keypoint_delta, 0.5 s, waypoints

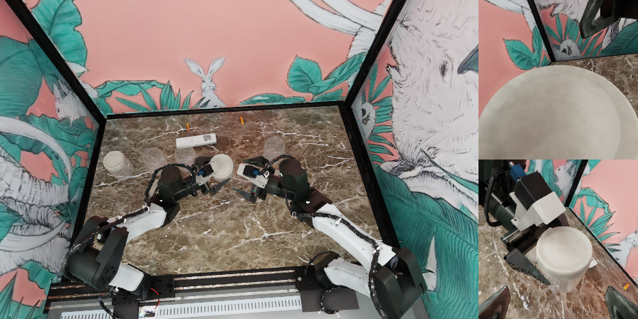R -7 742 365, -85 30 43, 35 -28 89, 90. L -77 801 418, 82 14 55, 49 29 -82, 84. Camera 992, -2 87 49, 100 2 0

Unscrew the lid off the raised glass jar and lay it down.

R496500503496495502504492507 L498490497492484518509489484
